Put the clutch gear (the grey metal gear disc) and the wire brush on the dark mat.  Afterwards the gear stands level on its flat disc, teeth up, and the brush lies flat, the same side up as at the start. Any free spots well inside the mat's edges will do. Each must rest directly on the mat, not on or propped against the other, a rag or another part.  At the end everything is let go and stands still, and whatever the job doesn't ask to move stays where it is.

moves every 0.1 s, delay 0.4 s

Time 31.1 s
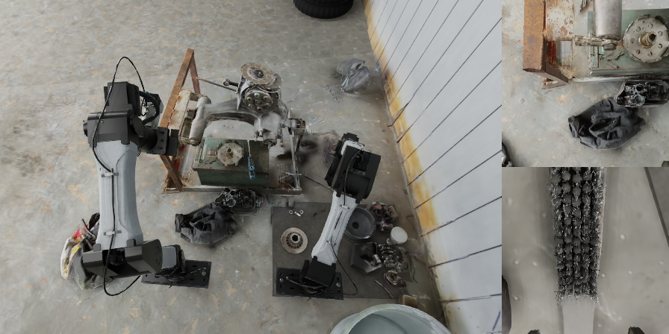C560 R591754381505600499450502413053 L438652355505588547600499491092

R512507498
R514513497
R512518499
R505513501
R501511502
R501510504
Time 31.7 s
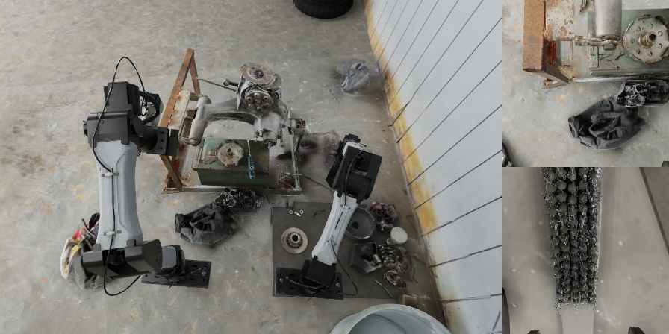C560 R594756380503600499447500415053 L438652355505588547600499491092

R501511503
R500510502
R501508502
R501507503
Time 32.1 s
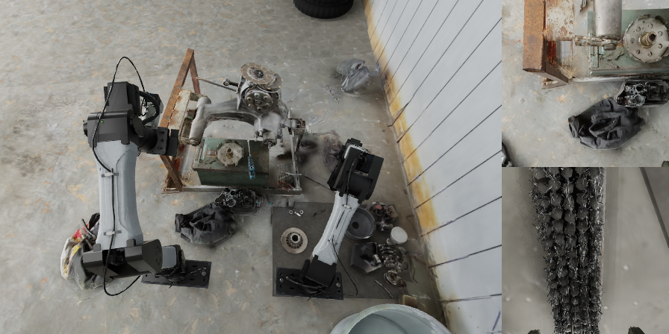C560 R595760379503600499447501415053 L438652355505588547600499491092

R502507503
R501508503
R501507503
R501504503
